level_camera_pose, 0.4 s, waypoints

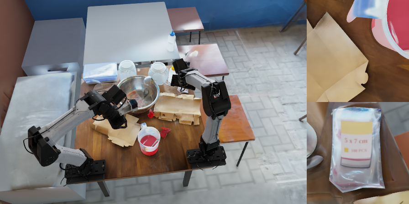R 185 1006 816, 15 86 49, 97 -2 -26, 95. L -139 902 494, 33 94 10, 48 -8 -87, 36. Camera 1111, 0 83 56, 100 0 0
R546752454515586549597498474095 L465726374533594510548492413036

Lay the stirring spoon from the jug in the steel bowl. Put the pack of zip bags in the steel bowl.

R546752457518583552595499468095 L490735364533594494517488402020
